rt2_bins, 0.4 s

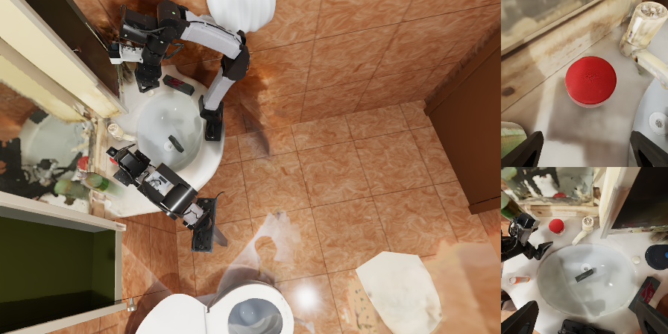R 192 -183 348, 58 14 -81, 22 -97 -1, 92. L 321 21 59, 65 -38 -65, -52 -86 -1, 87. Camera -188 382 1058, 2 -35 -94, -100 -4 0

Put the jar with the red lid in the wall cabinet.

0 128 128 128 128 128 128 1 128 128 128 128 129 128 12
